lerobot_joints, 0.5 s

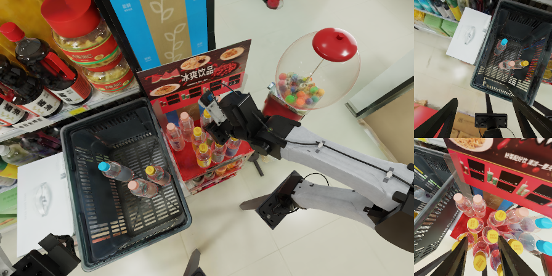R joints 8 68 44 -21 0 1, 336 -183 278, 71 10 -70, 13 -99 0, 50. L joints 13 78 97 -83 5 11, 276 280 424, 44 2 -90, 3 -100 0, 92. Camera 140 3 830, 28 -24 -93, -66 -75 0
{"right_j1.pos": 7.9, "right_j2.pos": 67.5, "right_j3.pos": 43.6, "right_j4.pos": -20.8, "right_j5.pos": 0.3, "right_j6.pos": 0.5, "right_grip.pos": 54, "left_j1.pos": 13.5, "left_j2.pos": 77.6, "left_j3.pos": 96.7, "left_j4.pos": -83.4, "left_j5.pos": 5.2, "left_j6.pos": 10.6, "left_grip.pos": 100}

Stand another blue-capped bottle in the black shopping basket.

{"right_j1.pos": -3.7, "right_j2.pos": 60.4, "right_j3.pos": 40.8, "right_j4.pos": -26.4, "right_j5.pos": -0.2, "right_j6.pos": 0.2, "right_grip.pos": 54, "left_j1.pos": 13.5, "left_j2.pos": 77.6, "left_j3.pos": 96.7, "left_j4.pos": -83.4, "left_j5.pos": 5.2, "left_j6.pos": 10.6, "left_grip.pos": 100}
